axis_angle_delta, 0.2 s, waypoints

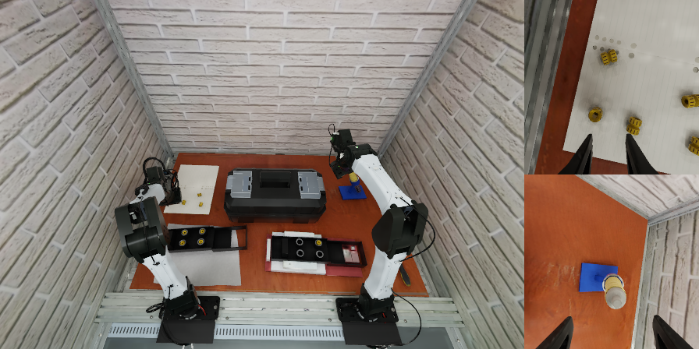R 473 -290 222, 49 -40 -77, 17 -83 54, 67. L 415 458 59, 44 9 -89, 21 -98 1, 29. Camera -118 60 895, 63 0 -78, 1 -100 1

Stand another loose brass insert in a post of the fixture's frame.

right position: 0.0 0.0 0.0; gripper: 6.6
left position: 0.9 1.0 -0.2; rotation: 0.20 -0.70 0.68 2.9; gripper: 3.0
